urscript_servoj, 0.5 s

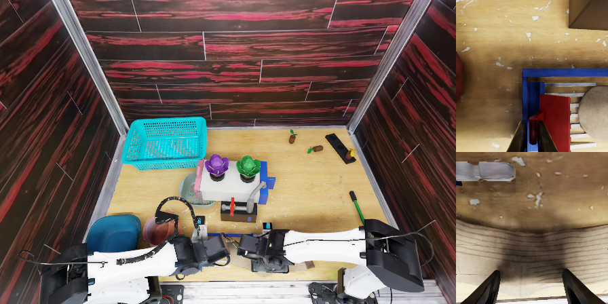R joints 72 91 49 -48 7 75, 93 -74 21, 12 -3 -99, -5 -100 2, 65. L joints -69 65 31 -42 -23 -64, 135 144 43, 44 -5 -89, -4 -100 4, 15. Camera -117 52 882, 63 0 -78, -1 -100 -1
servoj([1.2550, 1.5804, 0.8519, -0.8342, 0.1182, 1.3131]) # right
rq_move(81) # right
servoj([-1.2009, 1.1412, 0.5414, -0.7395, -0.4089, -1.1209]) # left
rq_move(215) # left

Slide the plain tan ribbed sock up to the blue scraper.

servoj([1.1754, 1.3745, 0.7082, -0.8019, 0.1398, 1.2269]) # right
rq_move(80) # right
servoj([-1.2014, 1.1511, 0.5419, -0.7541, -0.3993, -1.1238]) # left
rq_move(255) # left
